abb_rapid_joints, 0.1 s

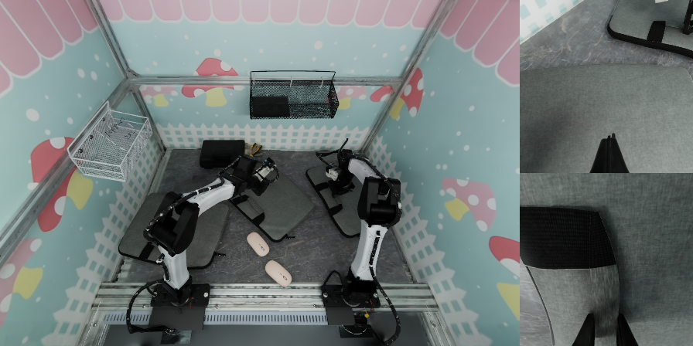R joints -4 124 98 -62 0 -21, 418 -336 44, 1 0 -100, 28 -96 0, 15. L joints -33 106 76 -12 15 13, 410 -4 144, 46 -60 -66, -79 -62 0, 0. Camera -141 42 896, 63 -2 -78, 0 -100 2
T_ROB_R: MoveAbsJ [-4.5,124.4,97.8,-62.4,-0.5,-21.3], vmax, fine, tool0;
T_ROB_R: g_MoveTo 15.0;
T_ROB_L: MoveAbsJ [-32.7,106.4,76.3,-12.4,15.2,13.5], vmax, fine, tool0;
T_ROB_L: g_MoveTo 0.0;

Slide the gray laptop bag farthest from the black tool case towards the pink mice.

T_ROB_R: MoveAbsJ [-4.5,118.3,89.4,-61.1,-0.4,-21.7], vmax, fine, tool0;
T_ROB_R: g_MoveTo 0.0;
